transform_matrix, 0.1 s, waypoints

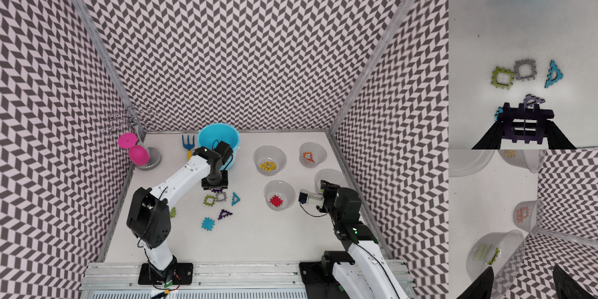R 276 -319 157, 87 -8 -48, 48 -3 87, 64. L 296 111 145, 11 -7 -99, 1 -100 7, 48. Camera -103 74 892, 63 1 -78, 0 -100 -1
right matrix: 0.079 0.484 0.871 0.276 0.997 -0.027 -0.076 -0.319 -0.013 0.874 -0.485 0.157; gripper: 0.064
left matrix: 0.994 0.008 0.112 0.296 0.016 -0.997 -0.070 0.111 0.111 0.072 -0.991 0.145; gripper: 0.048

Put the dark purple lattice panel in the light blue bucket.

right matrix: 0.093 0.474 0.876 0.275 0.996 -0.035 -0.086 -0.320 -0.010 0.880 -0.475 0.159
left matrix: 0.863 -0.340 0.374 0.375 -0.304 -0.940 -0.153 0.123 0.404 0.018 -0.915 0.236; gripper: 0.031
